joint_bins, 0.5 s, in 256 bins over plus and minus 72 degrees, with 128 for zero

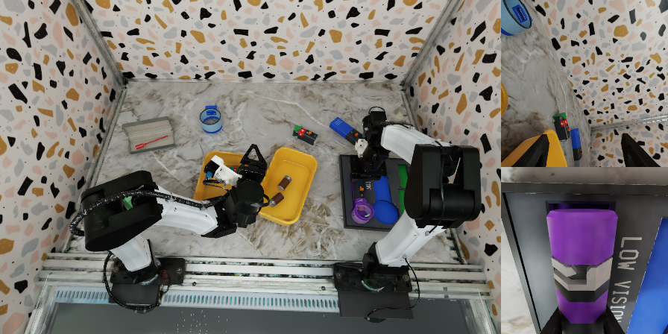R joints -1 100 60 -50 0 2, 293 -313 36, 1 -1 -100, -5 -100 1, 35. L joints -67 97 35 50 -64 -82, 283 28 178, 100 -4 -8, 7 -30 95, 65. Camera -136 0 842, 50 3 -87, 3 -100 -2

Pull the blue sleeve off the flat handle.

128 127 129 125 128 128 132 128 128 128 128 128 128 177
